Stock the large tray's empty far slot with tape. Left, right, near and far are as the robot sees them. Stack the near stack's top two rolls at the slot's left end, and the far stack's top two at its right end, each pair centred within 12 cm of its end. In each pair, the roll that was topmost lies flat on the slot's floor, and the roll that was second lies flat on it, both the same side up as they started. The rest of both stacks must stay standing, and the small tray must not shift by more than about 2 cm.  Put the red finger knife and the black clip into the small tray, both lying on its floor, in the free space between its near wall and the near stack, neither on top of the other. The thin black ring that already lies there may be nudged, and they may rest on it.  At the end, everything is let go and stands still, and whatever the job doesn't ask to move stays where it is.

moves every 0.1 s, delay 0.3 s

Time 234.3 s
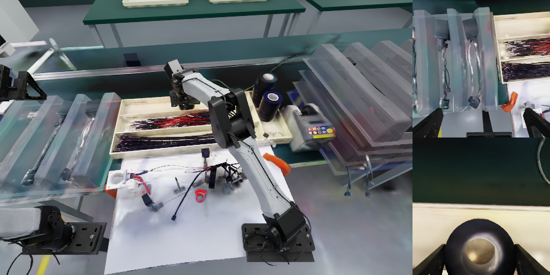C554 R477647407493585551599498516079 L385579339500589545600500501094

R490500507504503501490
R497499503502503500490
R503499499
R503499500
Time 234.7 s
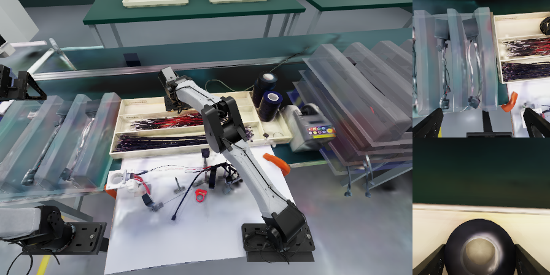C554 R470652408491584553599500517079 L385579339500589545600500501094

R503499500
R503499500
R503499500
hold
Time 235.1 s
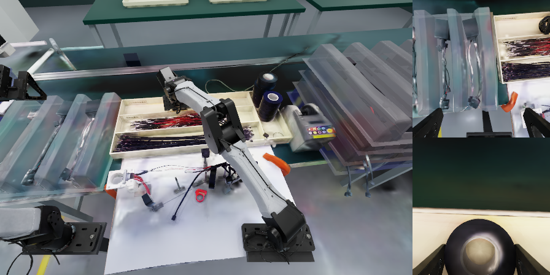C554 R469652408490584554599501516079 L385579339500589545600500501094

hold
hold
hold
hold
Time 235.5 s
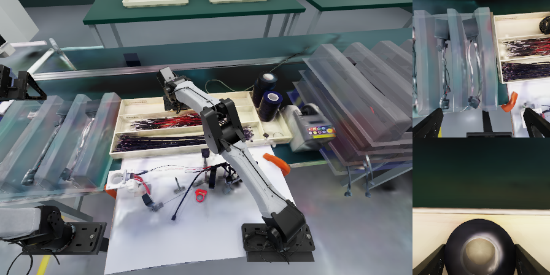C554 R470652408492584554599500515079 L385579339500589545600500501094

hold
hold
R499499501501499500516
R499499501501499500516
R499499500501499500512
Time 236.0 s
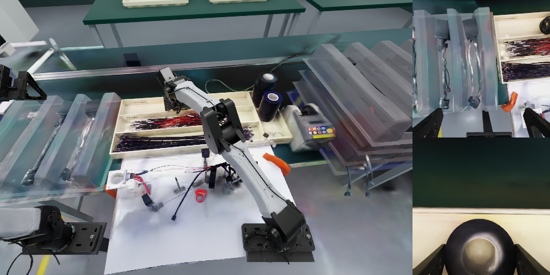C554 R470652408493584554599499514079 L385579339500589545600500501094

R499500500
hold
hold
R502488497 L507506508
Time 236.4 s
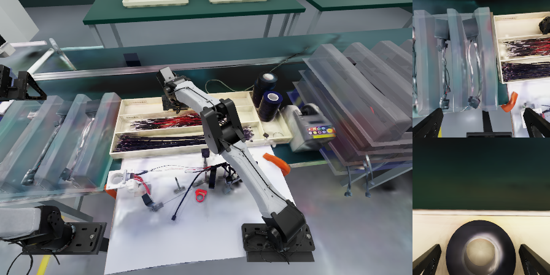C554 R470652409493583555599499514094 L385579339500589545600500501094

R503475495 L515512515
R507462492 L526523529501498500500
R512451490 L531529539502496501500
R529448488500500501500 L535535550503494501500
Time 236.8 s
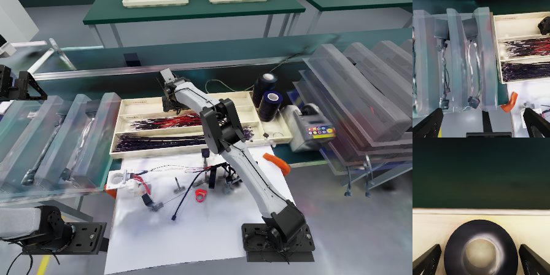C554 R470653408493584554599499514094 L387579339501589545600499500094

R544451488 L536536556505492501500
R560456487500500502500 L536535559506491501500
R569457494501500504500 L537533560507490501500
R570458495502500504500 L538533561508490501500
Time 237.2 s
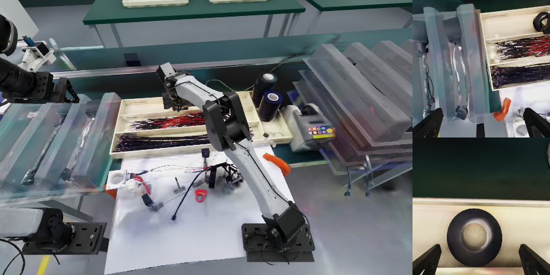C554 R475645403495585552599497515094 L399590348502591542600499497094

R566460493502498504500 L539534560508491501500
R563461489501497504500 L539534559508491501500
R561462487501496504500 L540532559508492501500
R563464486500496504500 L541527562509492501500
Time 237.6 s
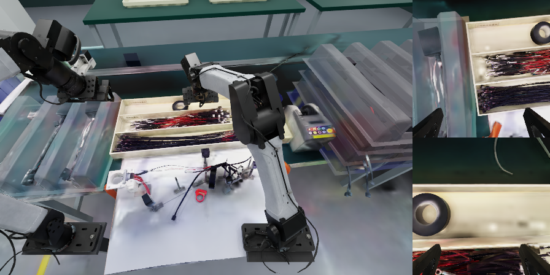C554 R499635399498587550599496511094 L414604364500590543600500500094

R564465484500495503500 L542524563510493500500
R566469485499495503500 L542526561509493500500
R567474483497495502500 L542529558508493501500
R567482485497494502500 L547530552507493501500
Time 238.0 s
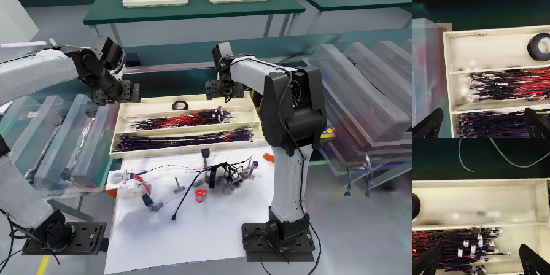C554 R522625396497586550600498509094 L428618380497590544600502504094

R567488486497494502500 L551530545506494501500
R562493488497493502500 L553525531504495501500
R556493491498493503500 L551521520503495502500
R540492493499493503500 L539516508501495502500
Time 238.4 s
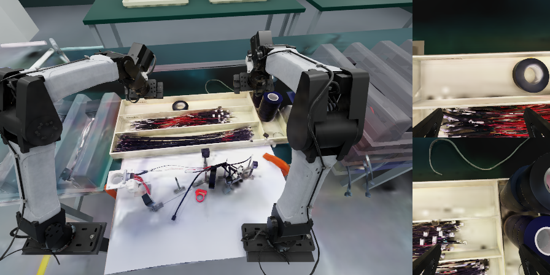C554 R547617394498586551600498508094 L443629397495588548600502507094

R527490497500493503500 L527514502500495503500
R510491500500493503500 L509512499498495504500
R498495501500493504500 L498509499498496504500
R494499500499495504500 L492508499498496504500
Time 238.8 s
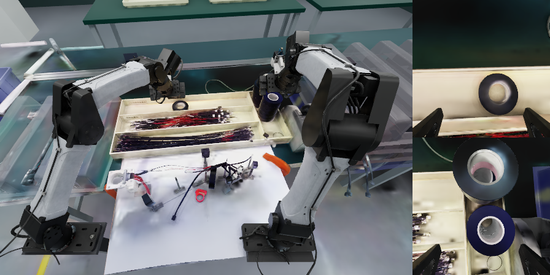C554 R569617391499587549600497507094 L462635404497585552600499507094

R494501499498496504500 L490507500499497504500
R494501499498497504500 L491507501500497504500
R495501500499497504500 L492506502500497503500
R496501500499498504500 L493506501500498503500
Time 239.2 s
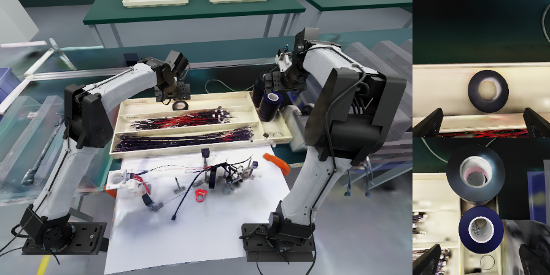C554 R571615392497586550599497511094 L466636403496586551600500508094

R497501500 L494506501
L496506500
L497506500
L498505499
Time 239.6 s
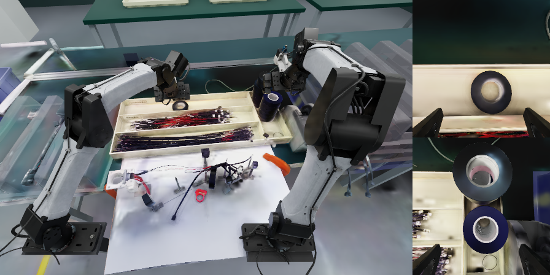C554 R569615392493587549599500513094 L465636403494585552599502510094

R502499500 L499504499
R502499501 L500502499
hold
L501499501
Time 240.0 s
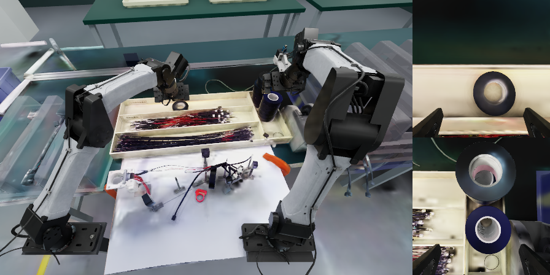C554 R569615392492587548599502514094 L464637403492586551599503511094

L501498501
L501498501
L501498501
L501498501
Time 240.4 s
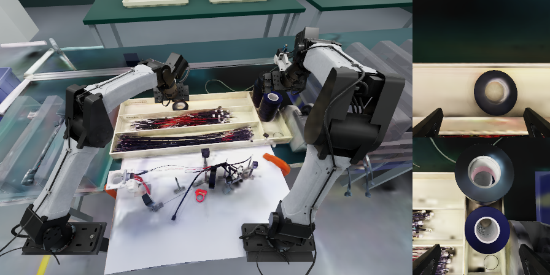C554 R569615392492587549599501514094 L463638403492586551599503511094

L501498501
L501499501
L501499501
L501498501
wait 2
R502508503 L506507505
R504516507 L511515509
R505522510 L513525511
R506526512 L512534508
R504524510 L508531503
R503522507 L507523502
R501520505 L507515501
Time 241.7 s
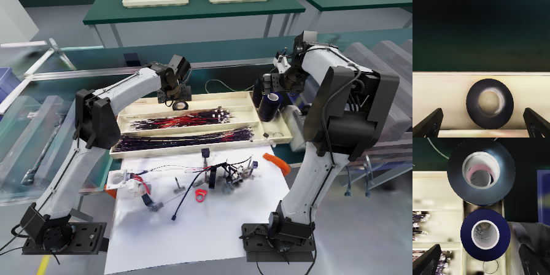C554 R570619394492587548599502513094 L466643407493585552599502511094

R501519505 L508511503
R500514503 L507510501
R500510502 L506507500
R500507500 L505503498
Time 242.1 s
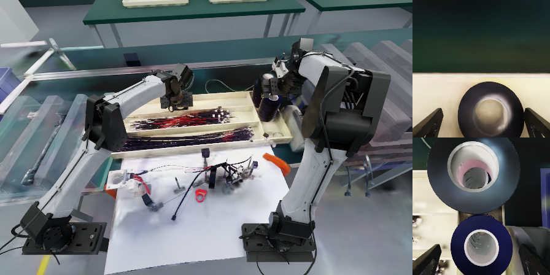C554 R571625396492587548599502513094 L467651408492586550599503511094

R499506500 L505501499
R499506499 L505502498
R499506498 L505502497
R499506498 L504502498
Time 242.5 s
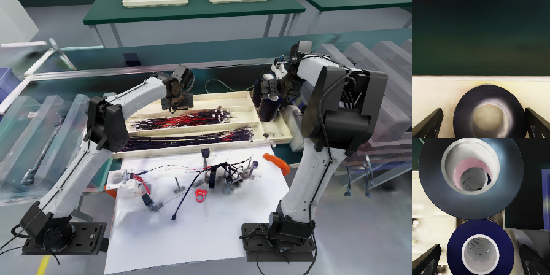C554 R571626397492587549599501513094 L467653409492586551599503511094

R500503499 L501502499
R500500500 L501502499
hold
hold
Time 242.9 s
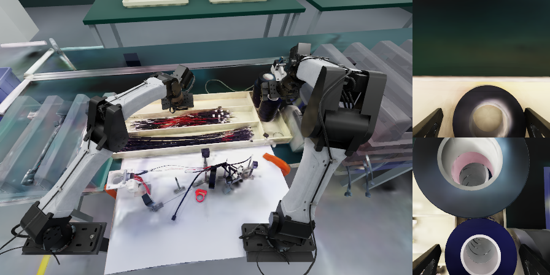C554 R571628396492587548599502513094 L467653409492586551599503511094

hold
hold
R500499500500500500475 L501500499500499500474
R500499500500500500475 L501500499500499500474
R500499500500500500486 L500500500500499500486
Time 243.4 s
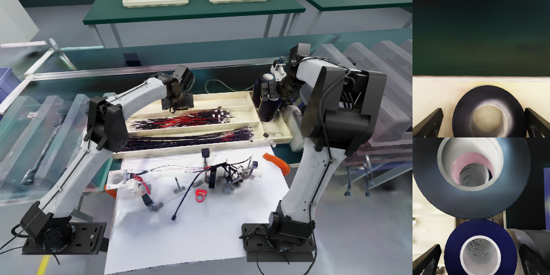C554 R571628396492587548599501514094 L467653409492586551599503511094

R499499500500500500490 L500500500500500500490
R499499500500500500490 L500500500500500500490
R499499500500500500490 L500500500500500500490
R499489496 L499494499
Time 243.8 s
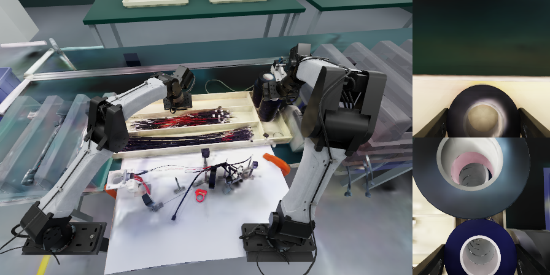C554 R571628396492587549599501513080 L467653409492586551599503512079

R498479493 L499487499
R495469489 L498480498
R492459485 L498473498
R476458487 L495469499
R461461491504500499490 L492468499
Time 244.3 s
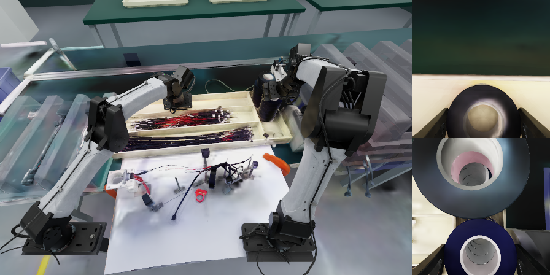C554 R571628396492588548599501513080 L467653409491586550599503512079

R441471498505500499490 L484467498
R430483502504501500490 L478459498
R432495514504503500490 L474448499503501498490
R439501528505506500490 L470438502504501497490
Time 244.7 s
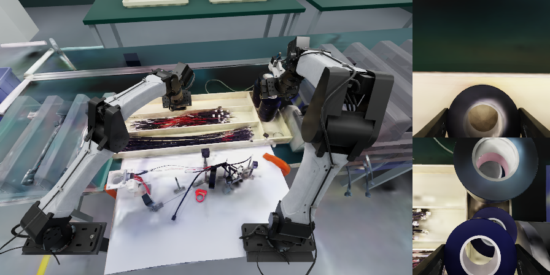C554 R564621392492588546599501515080 L466650408490587549599504512079

R445505541507507500490 L469439502504502497490
R447508551508508500490 L468445502505502497490
R445508548509507500490 L462455500504502497490
R441506544510507500490 L458461501505502496490
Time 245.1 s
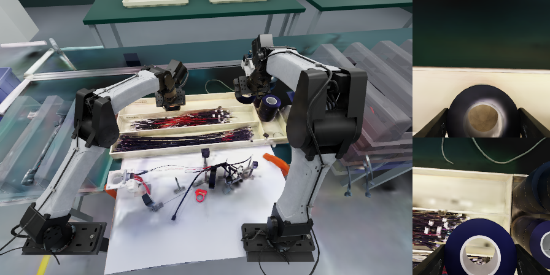C554 R539622394489588546598502520080 L459645406488587547599506513079

R437505534509506501490 L453463504506503495490
R434506527508506501490 L451462506508503495490
R433508517506506501490 L453465507509503495490
R433510509505507500490 L457468506510504495490
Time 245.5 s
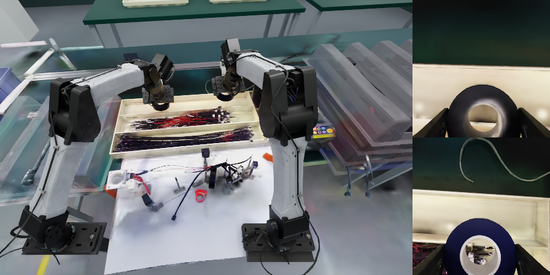C554 R519629406490587549598501519080 L446641403487589544599508514079

R439511502503507500490 L465473505509504495490
R446512499502507499490 L472476504509505496490
R461508500502507499490 L480476506509505496490
R474506501502507499490 L486475505509505496490
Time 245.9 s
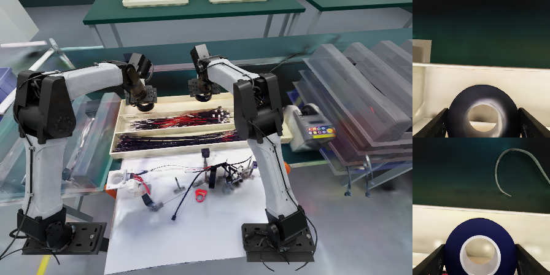C554 R495635410489585552598501520080 L429641401487589543599507515079

R490501501502507499490 L492473506509504496490
R501497504502506499490 L496473506508503497490
R505494505503506499490 L498473505507503497490
R503493505503505499490 L498473505507502497490
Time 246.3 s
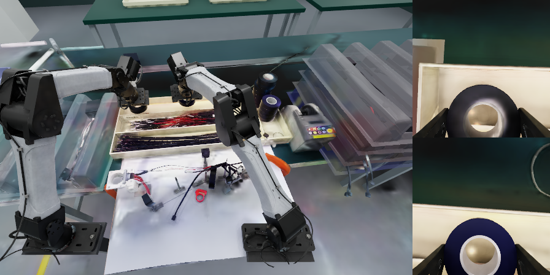C554 R479639408489585552598501520080 L422643401489589545599506513079

R503494506503504499490 L498473505507502497490
R502493505503504499490 L498473504507502497490
R502495504503503499490 L498474505506501497490
R502499502 L499478505505501498490
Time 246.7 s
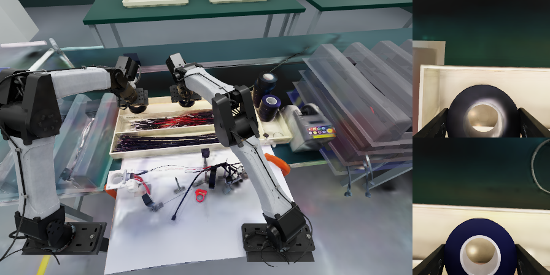C554 R479640408490585552598501517080 L422643401490588546599505512079

L501487504503501499490
L502496502
hold
hold
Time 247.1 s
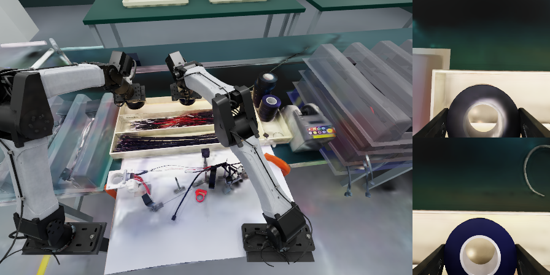C554 R480638409492584554599500514080 L421637402492586550599502512079

hold
hold
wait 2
L500504499
L500505498
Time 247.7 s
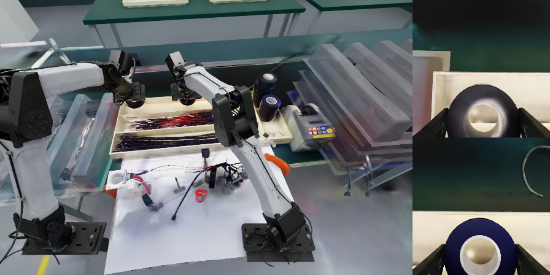C554 R480638409493583555599499514080 L421636402493586551599502511079

L500505498
L500505498
L499505499
L499504499
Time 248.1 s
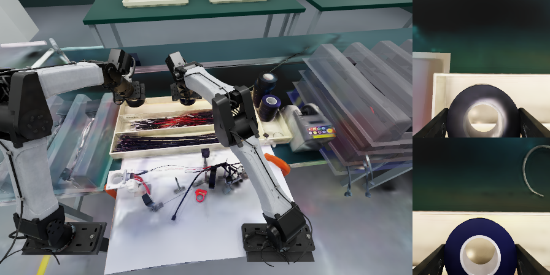C554 R480638409493583555599499514080 L421635403493586551599502511079

L500504499
L500504499
L500503500
R495509498 L500514500
R491519496 L500524501
R488524496 L500532502
R483523497 L500537501
R479520500 L500535501
R479518502 L500529502
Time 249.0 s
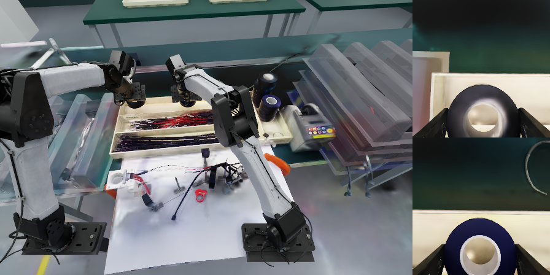C554 R480642408493584554599499514080 L421638403493586551599502511079

R480513504 L500524504
R481507506503502501490 L500523504
R488501504 L500517503
R494500500 L500513500
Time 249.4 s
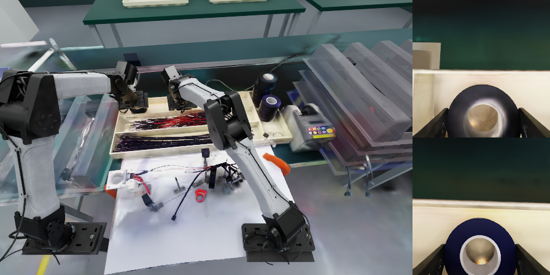C554 R474651407493585553599499516080 L421648402492587549599503511079

R501501497 L500508499
R503501497 L500505499
R503501497 L499506499
R502501497 L499506498
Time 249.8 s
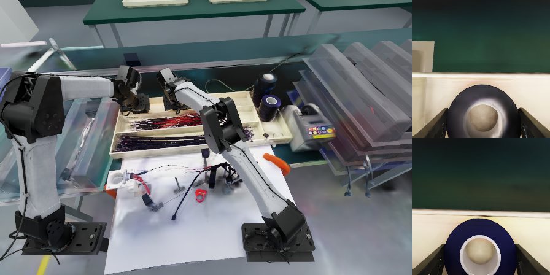C554 R469652409491583556599500516080 L421651403492586550599502511079

R502501497 L499505498
R502501498 L500504499
L500501500
hold
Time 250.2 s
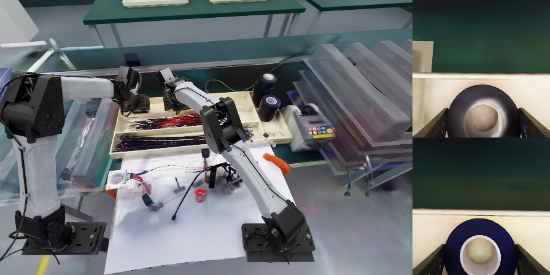C554 R470652409492583555599500515080 L421652403493586551599502511079

hold
hold
hold
hold
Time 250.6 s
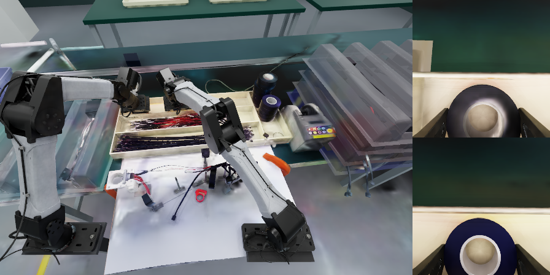C554 R470652408493583555599499514080 L421652403493586551599502511079

R499500500500500501516 L499501499500500500516
R499500500500500501516 L499501499500499500516
R499500500500500501512 L500501499500500500512
hold
hold
